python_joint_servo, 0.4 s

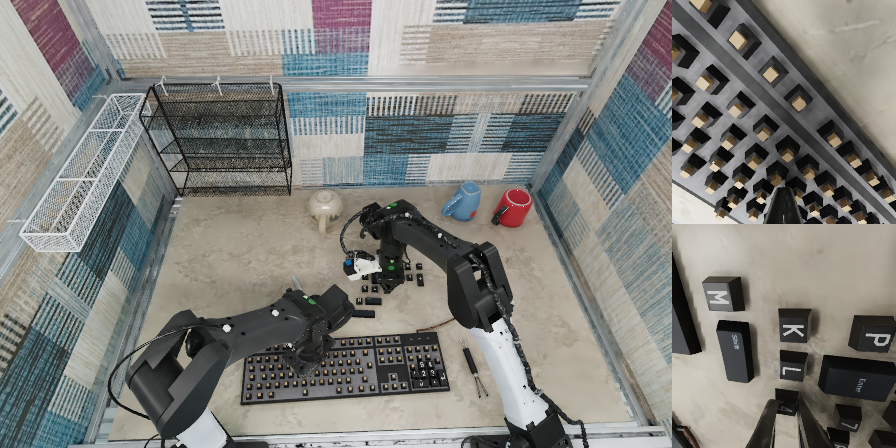R joints 29 141 122 -78 -4 -57, 381 -74 18, -16 0 -99, 98 -6 -16, 15. L joints -46 94 54 -51 0 -93, 182 120 29, -3 1 -100, 74 -68 -3, 0. Camera -117 55 899, 63 0 -78, -2 -100 -2
right.servo_j([0.511, 2.465, 2.132, -1.370, -0.072, -0.995])
right.gripper.move(0.015)
left.servo_j([-0.794, 1.641, 0.942, -0.896, -0.005, -1.621])
left.gripper.move(0.000)

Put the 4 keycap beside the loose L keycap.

right.servo_j([0.511, 2.465, 2.132, -1.373, -0.070, -0.995])
right.gripper.move(0.030)
left.servo_j([-0.796, 1.667, 0.908, -0.812, -0.008, -1.617])
